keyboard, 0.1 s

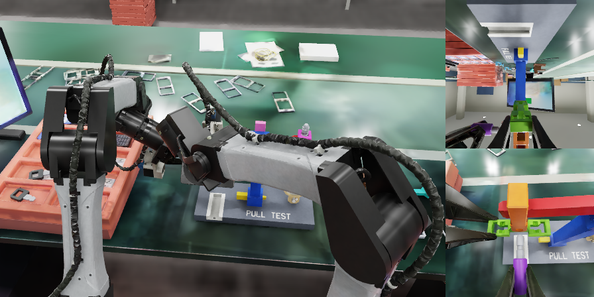R -20 555 591, 8 69 72, 99 1 -12, 13. L -58 580 657, 85 51 -11, 12 2 99, 24. Camera 730, 0 64 76, 100 0 0

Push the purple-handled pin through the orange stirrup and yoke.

R> x13 L> r1 x24
